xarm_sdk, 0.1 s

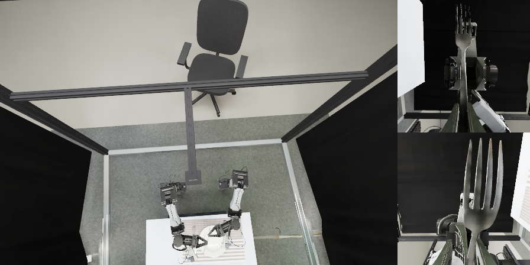R 371 -10 272, 18 98 0, 0 0 -100, 29. L 330 18 264, 33 -94 -1, 3 0 100, 11. Camera 144 -39 1758, -32 2 -95, 7 100 0
right.set_servo_cartesian([371.1, -10.3, 271.8, -90.2, -0.3, -10.4])
right.set_gripper_position(269)
left.set_servo_cartesian([330.5, 17.5, 263.6, 90.5, 1.4, 19.5])
left.set_gripper_position(99)

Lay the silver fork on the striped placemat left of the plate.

right.set_servo_cartesian([366.3, -17.1, 264.5, -90.6, 0.8, -10.4])
right.set_gripper_position(272)
left.set_servo_cartesian([333.9, 25.8, 263.0, 90.8, 0.7, 19.5])
left.set_gripper_position(43)
